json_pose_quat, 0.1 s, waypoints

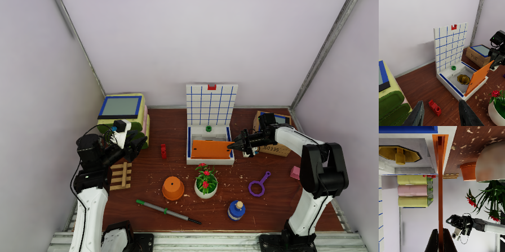R 362 -112 154, 0 92 -39, -100 0 1, 4. L 304 250 308, 79 -58 -20, -59 -81 0, 43. Camera -117 54 883, 63 2 -78, 1 -100 -1
{"right": {"position": [0.362, -0.112, 0.154], "rotation": [0.388, -0.586, 0.592, 0.394], "gripper": 0.004}, "left": {"position": [0.304, 0.250, 0.308], "rotation": [0.197, 0.738, -0.242, 0.599], "gripper": 0.043}}

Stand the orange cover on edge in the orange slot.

{"right": {"position": [0.362, -0.112, 0.144], "rotation": [0.385, -0.587, 0.592, 0.396], "gripper": 0.000}, "left": {"rotation": [0.194, 0.739, -0.241, 0.598], "gripper": 0.044}}
